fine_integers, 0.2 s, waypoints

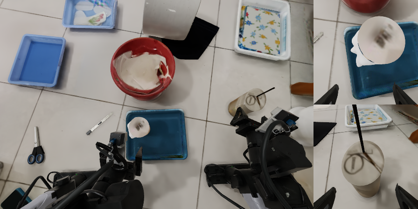R 235 -370 115, 80 -37 -46, -43 -90 -1, 91. L 133 91 116, 50 -21 -84, -17 -97 14, 82. Camera 203 -1 557, 19 -3 -98, -4 -100 2
23502,-36956,11505,24549,-5576,14908,9095,13291,9089,11571,28409,-1937,7960,8204

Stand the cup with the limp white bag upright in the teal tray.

25859,-37753,8629,25027,-5211,14329,9180,13196,11280,10382,27225,-945,6231,7658
